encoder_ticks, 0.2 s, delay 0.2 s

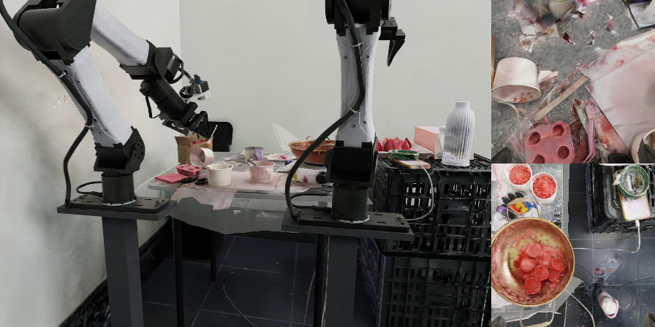R joints -13 77 99 -85 -5 -12, 270 -275 305, 46 -1 -89, 2 -100 2, 92. L joints -6 55 34 -28 17 21, 269 154 124, 60 -36 -72, -54 -84 -3, 87. Camera -653 -174 248, 96 20 -21, 20 -98 0
1904,2922,3169,1081,1994,1910,92,1982,2676,2435,1734,2246,2286,87

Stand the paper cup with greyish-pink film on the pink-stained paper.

1904,2922,3169,1081,1994,1910,92,2138,2728,2384,1896,2373,2325,87
